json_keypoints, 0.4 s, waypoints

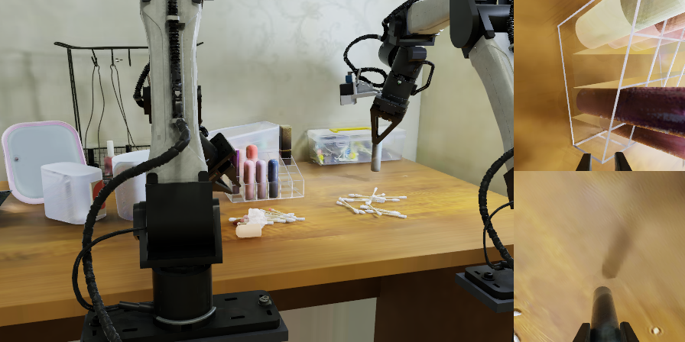R 488 -228 98, 20 25 -95, 83 -56 3, 20. L 398 107 38, 40 -61 -68, -7 -76 64, 16. Camera -484 261 292, 94 -22 -25, -22 -97 0
{"right": {"points": [464.0, -257.7, 212.1, 471.8, -216.8, 97.9, 504.7, -238.8, 99.1]}, "left": {"points": [349.2, 179.9, 119.3, 396.5, 93.0, 49.1, 398.9, 120.2, 26.2]}}

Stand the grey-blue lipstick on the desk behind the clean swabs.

{"right": {"points": [466.1, -264.8, 192.9, 472.7, -224.9, 78.5, 503.3, -245.1, 79.1]}, "left": {"points": [349.3, 180.0, 119.3, 396.6, 93.7, 48.5, 398.9, 119.4, 26.8]}}
